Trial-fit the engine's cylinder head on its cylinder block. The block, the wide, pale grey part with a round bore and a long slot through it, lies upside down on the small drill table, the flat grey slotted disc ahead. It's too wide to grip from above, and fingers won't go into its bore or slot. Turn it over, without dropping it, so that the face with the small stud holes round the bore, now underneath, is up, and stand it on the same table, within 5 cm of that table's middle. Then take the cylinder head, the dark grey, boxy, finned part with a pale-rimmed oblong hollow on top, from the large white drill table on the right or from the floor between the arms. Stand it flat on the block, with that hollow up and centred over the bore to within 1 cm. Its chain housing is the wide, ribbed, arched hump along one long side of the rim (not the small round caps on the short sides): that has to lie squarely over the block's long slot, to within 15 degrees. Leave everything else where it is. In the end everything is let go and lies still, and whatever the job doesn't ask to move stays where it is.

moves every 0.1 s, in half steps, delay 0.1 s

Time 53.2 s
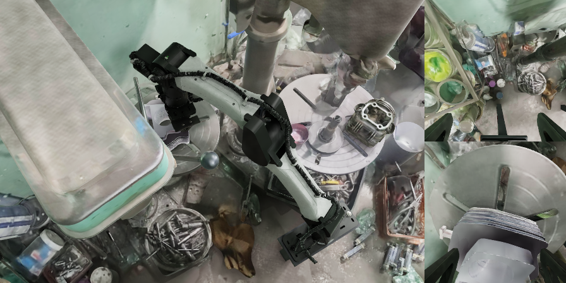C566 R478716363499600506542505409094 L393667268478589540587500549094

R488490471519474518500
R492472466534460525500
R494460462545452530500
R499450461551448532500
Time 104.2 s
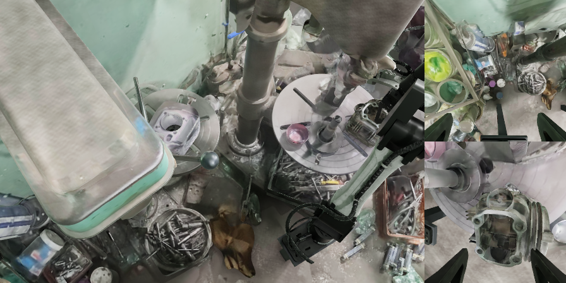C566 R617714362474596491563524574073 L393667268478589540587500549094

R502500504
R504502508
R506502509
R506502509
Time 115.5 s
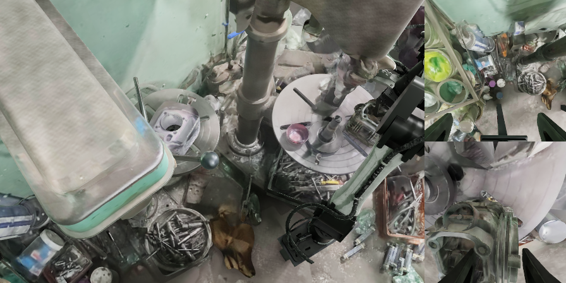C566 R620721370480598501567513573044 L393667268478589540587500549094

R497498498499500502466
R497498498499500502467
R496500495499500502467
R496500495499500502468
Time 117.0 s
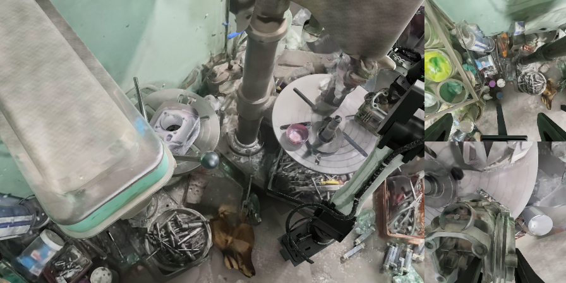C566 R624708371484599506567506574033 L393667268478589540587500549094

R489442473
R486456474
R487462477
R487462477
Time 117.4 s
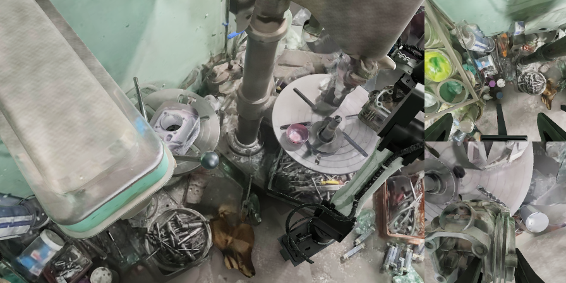C566 R624705371485599508568504574033 L393667268478589540587500549094

R488462478
R488462478
R488462478
R488462478
R488462478
R488462478
R489466481
R491468482
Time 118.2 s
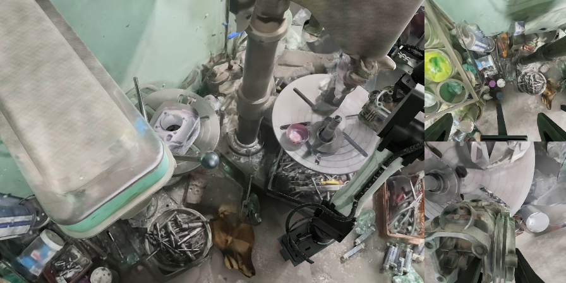C566 R624704370485599508567504574033 L393667268478589540587500549094

R491472484
R491472484
R491472484
R493472486
R493472486
R491472484
R491472484
R491474484
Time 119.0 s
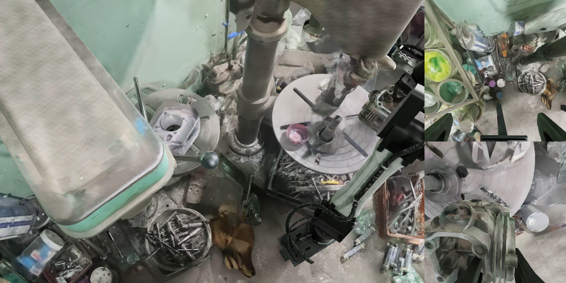C566 R624703370485599508567504574033 L393667268478589540587500549094

R492474483
R491474484
R493472471499508502490
R493470457498518503490
R492464422494542508490
R487466393493562514490
R475468375492580516490
R463470375492590516490
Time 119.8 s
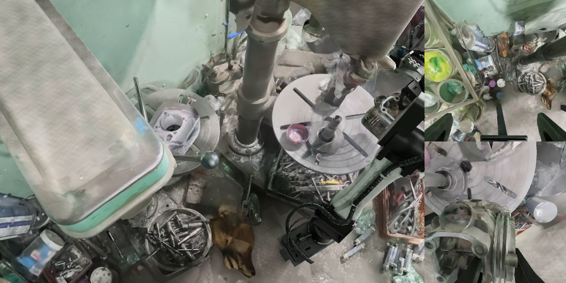C566 R625699359486599509580506560033 L393667268478589540587500549094

R442470382494592513490
R426472391496594509490
R407480402499588502490
R398486411499584494490
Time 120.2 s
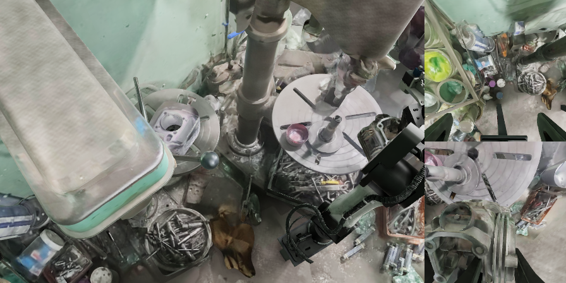C566 R616694338488599512597509521033 L393667268478589540587500549094

R392496428504572486490
R388502440506560480490
R383508463511544483490
R386508480515534488490
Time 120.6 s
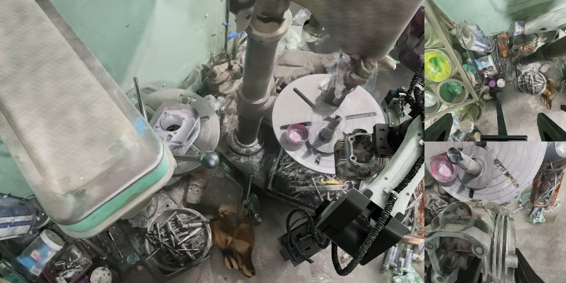C566 R595692324501598518600500493033 L393667268478589540587500549094

R388510502512524501490
R388510517508520510490
R388508538498520518490
R384506552493524522490
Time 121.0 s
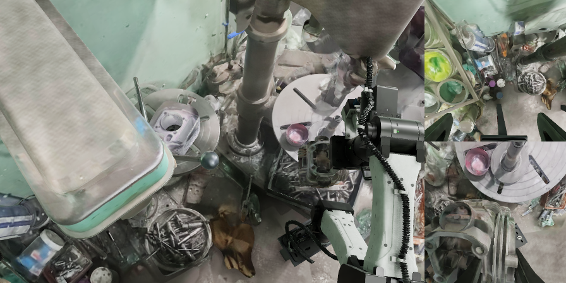C566 R572692320500597523600501497033 L393667268478589540587500549094

R376498564488528521490
R365484576488528521490
R354462586498532521490
R347452586502536523490
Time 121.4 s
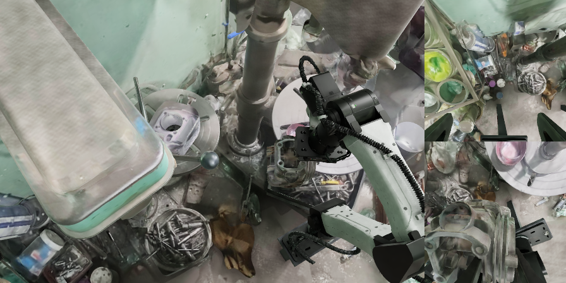C566 R554693324495600508600505495033 L393667268478589540587500549094

R343452585504538522490
R341460584504540519490
R343470585509544518490
R343476588513548516490
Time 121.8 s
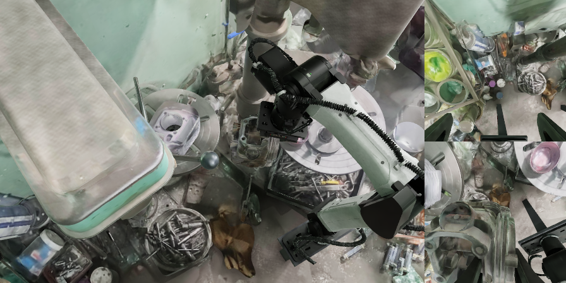C566 R533686333492600506598509483033 L393667268478589540587500549094

R346480595521552519490
R347480605528556519490
R349486597531550518490
R349488590531546515490
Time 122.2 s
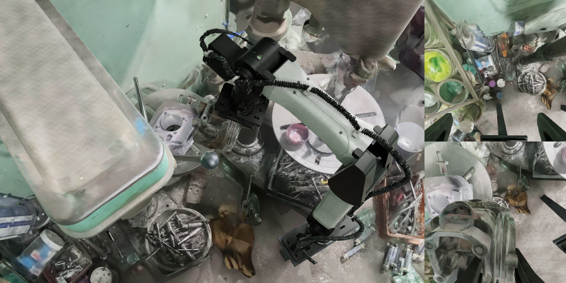C566 R512685342490599509593512464033 L393667268478589540587500549094

R356498568527534510490
R368506551522524507490
R400520539516516498490
R428528536510514492490
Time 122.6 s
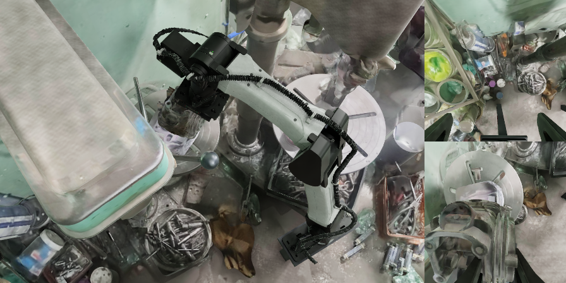C566 R491686348489598515587517455033 L393667268478589540587500549094

R458526537511512491490
R475520538513510492490
R486508532515508496490
R486498529517506499490
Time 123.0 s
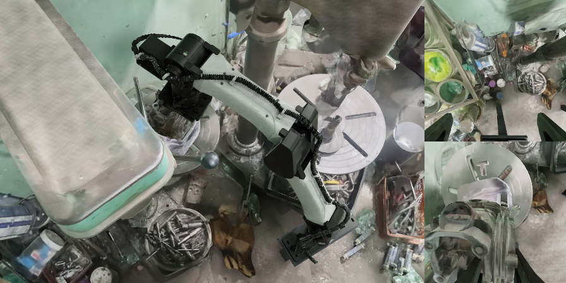C566 R485691350494599512587511452033 L393667268478589540587500549094

R486496529518506502490
R483496529518506502490
R482496531518506502490
R483496529518504502490
R482496531518504502490
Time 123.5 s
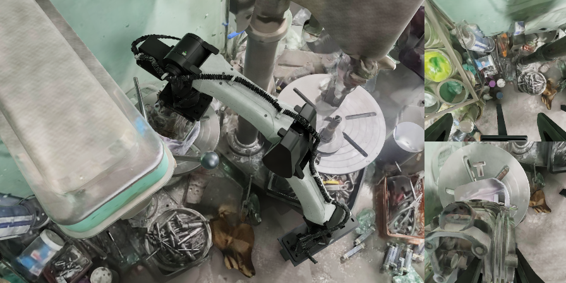C566 R486691350496599512587510451033 L393667268478589540587500549094

R482496531518504502490
R482496531518504502490
R482498531518504502490
R482498531518504502490
R482500531518504502490
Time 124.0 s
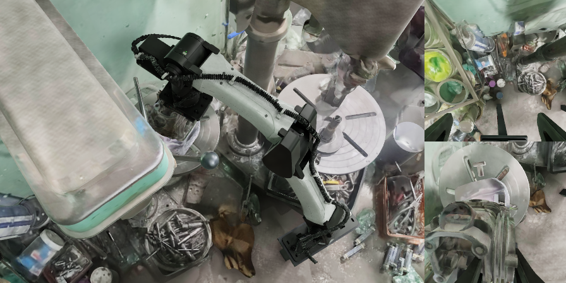C566 R486691350495599512587510451033 L393667268478589540587500549094

R482498531518504502490
R482500531518504502490
R482500531518504502490
R482500531518504502490
R482500531518504502490
R482500531518504502490
R481500528517504504490
R479498524514504504490
R480498520511502505490
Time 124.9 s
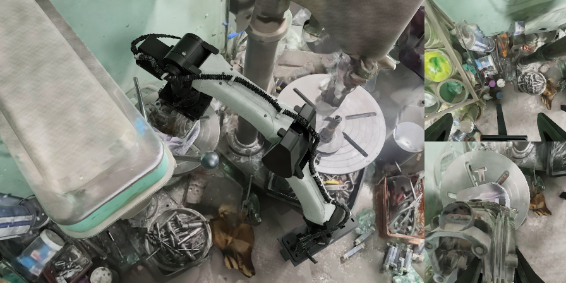C566 R486691351497599515586510451033 L393667268478589540587500549094

R483498515508500506490
R485498512507500504490
R486496510507500504490
R486496510507500504490
R486496510507500504490
R486496510507500504490
R486496510507500504490
R486496510507500504490
R486496510507500504490
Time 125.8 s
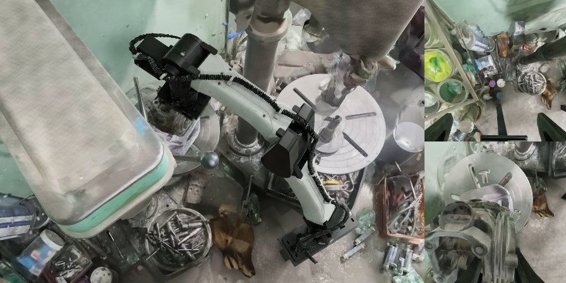C566 R485691352497598517586512450033 L393667268478589540587500549094

R489498509505500503490
R493498507
R497498505
R498498503
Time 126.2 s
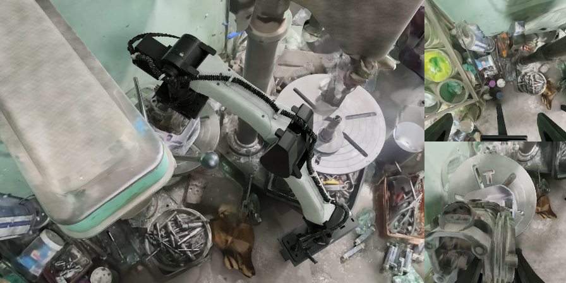C566 R484691353495598519586513451033 L393667268478589540587500549094

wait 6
R497504501
R497510498498500499490
R494520494498500496490
R494530491496500492490
R495534489494500491490
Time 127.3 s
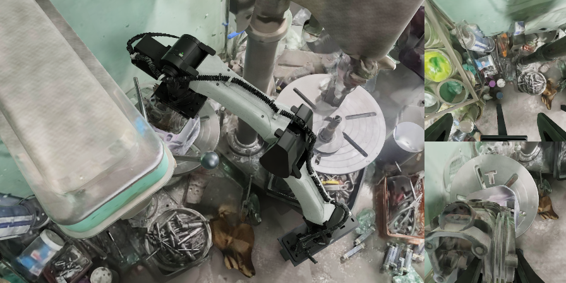C566 R483691353495598520586514451033 L393667268478589540587500549094

R497534491494500491490
R502522494496502492490
R504512493496502495490
R506508494
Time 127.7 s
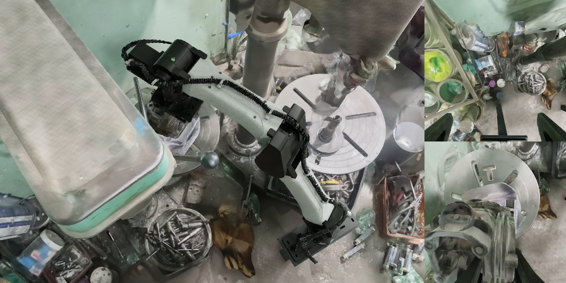C566 R481695352498598518586511451033 L393667268478589540587500549094

R508504496
R508504496
R508504496
R508504496
R508504496
R508504496
R508504496
R508504496
R508504496
R508504496
R508504496
R506504494
R508504496
R508504496
R508504496
R506504494
R506504494
R508504496
R508504496
R508504496
R508508496
R508512496
R509516494
R510520492
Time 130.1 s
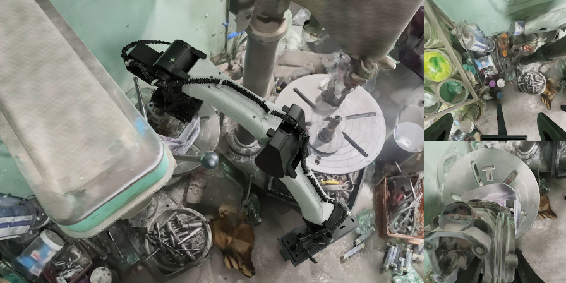C566 R481696352498598518586510450033 L393667268478589540587500549094

R506518492
R501508491
R501510491
R501514491
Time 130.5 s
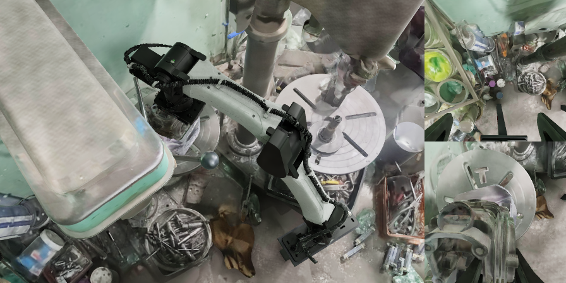C566 R483698352500599517586508449032 L393667268478589540587500549094

R499514490499496502504
R498514492
R498514492498496499519
R498514492498496499518
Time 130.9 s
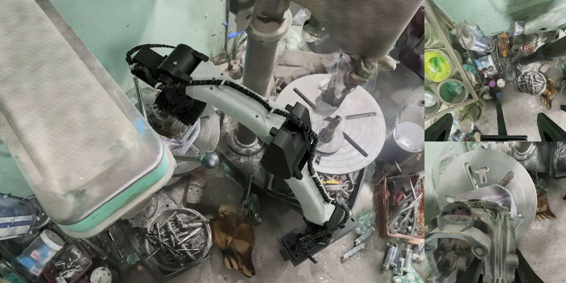C566 R483698352499598518586511449035 L393667268478589540587500549094

R502514489497496498512
R507516486496498495500
R511516483494498494500
R511516483494496494500
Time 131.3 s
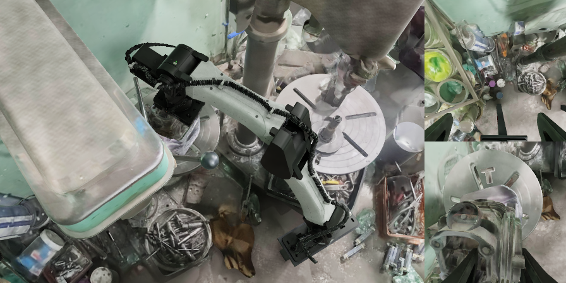C566 R481698353497598519585513449049 L393667268478589540587500549094

R511516483494496494508
R512516482494496494508
R512508482496496495500
R514500483497496498500
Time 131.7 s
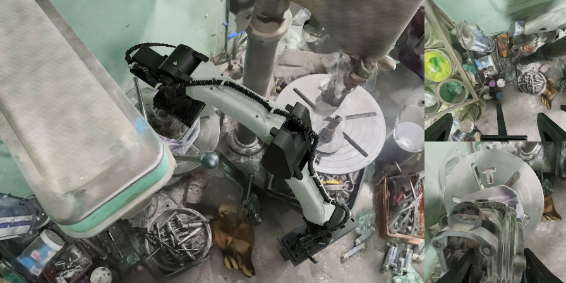C566 R481698354496598520585514450056 L393667268478589540587500549094

R514482483501496503500
R514466483502496508500
R516456484504496512500
R517454485506496513500
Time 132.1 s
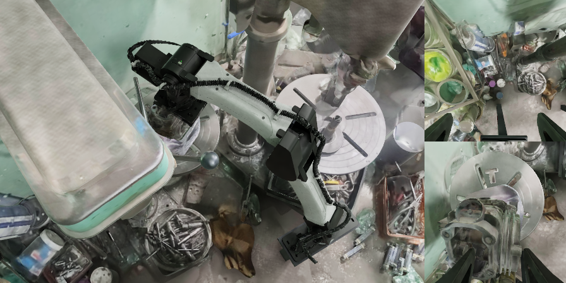C566 R482694353492597523585519450056 L393667268478589540587500549094

R536464486506496513500
R549472487506498513500
R556478492504496512500
R550478500506496513500
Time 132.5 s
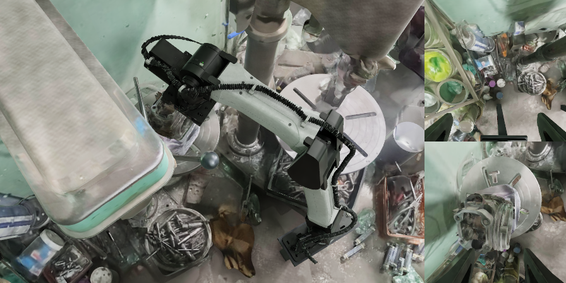C566 R487685350484595528582528451057 L393667268478589540587500549094

R531494504502494508500
R513510502498492503500
R499522497496492499500
R501528496492492497500
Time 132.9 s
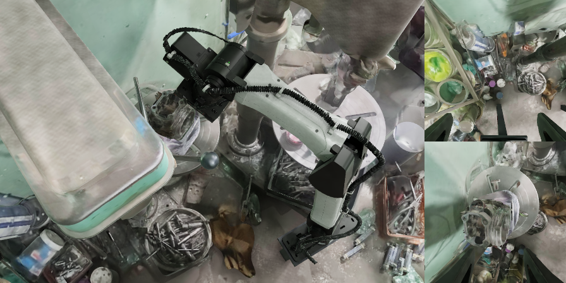C566 R492680351479592533580536452057 L393667268478589540587500549094

R502528494492492497500
R502528494492492497500
R502528494492492497500
R504526493492492497500
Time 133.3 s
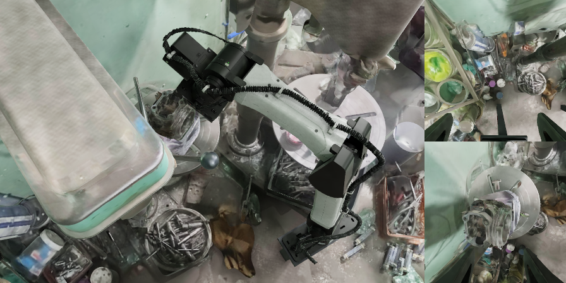C566 R492680351478592533580536452057 L393667268478589540587500549094

R504526493492492497500
R504526493492492497500
R503524492492494497500
R504524493492494497500
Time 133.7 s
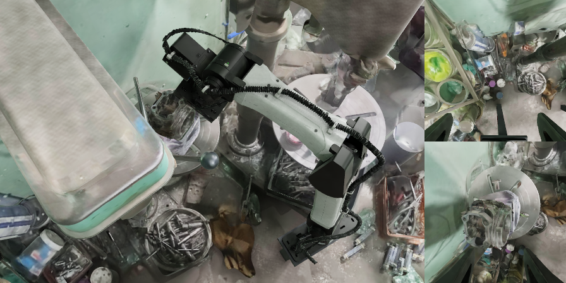C566 R492680351478592533580536452057 L393667268478589540587500549094

R504524493492494497500
R504522493492494497500
R504524493492494497500
R504524493492494497500
R504524493492494497500
R504524493492494497500
R504522493492494497500
R503518492492494497500
R501510496496494499500
R501508496496496499500
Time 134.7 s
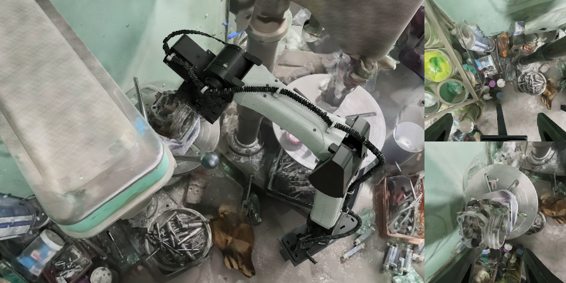C566 R492682351479593531581534453057 L393667268478589540587500549094

R501508496
R501508496
R502508497
R502508497
R502508497
R502508497
R501508498
R501506498
